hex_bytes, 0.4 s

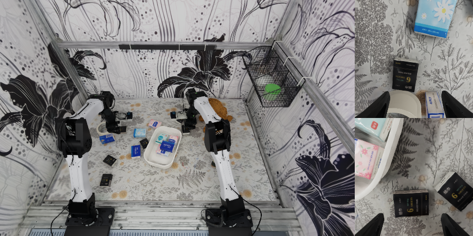R 48 825 625, -27 96 3, -6 -5 100, 80. L -352 817 599, 15 99 8, 23 5 -97, 73. Camera 888, 0 77 63, 100 0 0

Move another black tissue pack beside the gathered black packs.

7E380483E80380A80D1BA83172687A7F6804896358
